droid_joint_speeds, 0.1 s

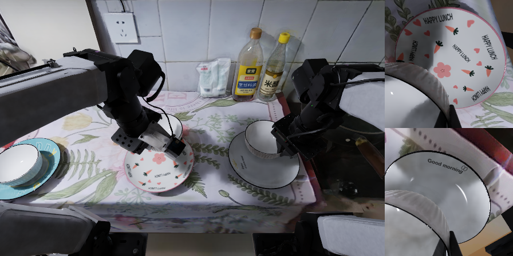R joints 2 68 49 -63 -5 58, 207 -207 95, 13 9 -99, -82 -55 -16, 5. L joints -24 74 56 -63 1 97, 217 130 109, 13 -8 -99, -85 51 -16, 5. Camera -88 14 544, 64 1 -77, 0 -100 -1

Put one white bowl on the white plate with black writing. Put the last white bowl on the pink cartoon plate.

[-0.08, -0.04, -0.21, 0.15, -0.01, -0.08, 0.99, -0.07, -0.21, -0.34, 0.09, 0.00, -0.06, 1.00]
